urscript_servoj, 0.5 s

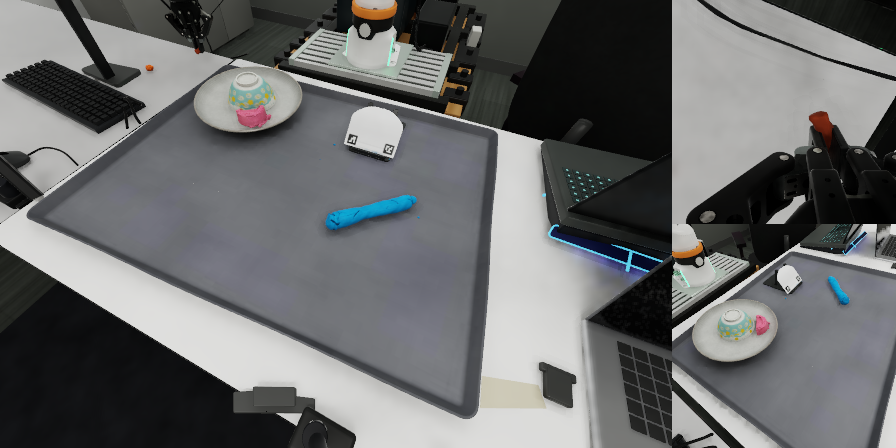R joints -41 17 -19 -133 22 149 -98, 264 -452 36, 8 3 -100, -33 94 1, 10. Camera 900 302 416, -51 -23 -83, -43 90 2
servoj([-0.7167, 0.3052, -0.3280, -2.3167, 0.3792, 2.6010, -1.7122])
rq_move(226)

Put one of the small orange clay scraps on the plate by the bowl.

servoj([-0.6753, 0.2719, -0.3622, -2.3248, 0.3360, 2.5768, -1.6523])
rq_move(255)
